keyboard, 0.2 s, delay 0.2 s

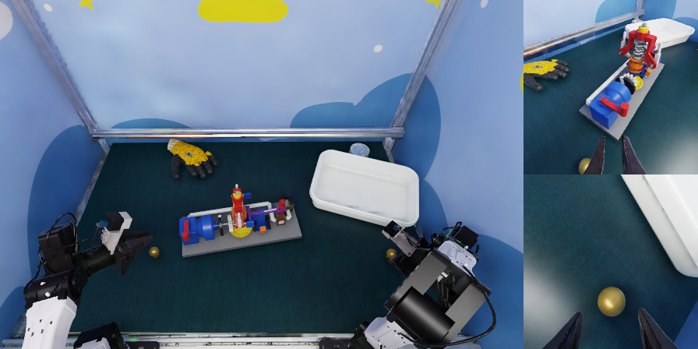R 402 830 376, -20 84 50, 76 -19 63, 51. L -296 687 357, 65 38 66, 71 0 -70, 16. Camera 883, 0 77 64, 100 0 0

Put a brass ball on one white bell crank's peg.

R> a1 f5 w3 L> x1
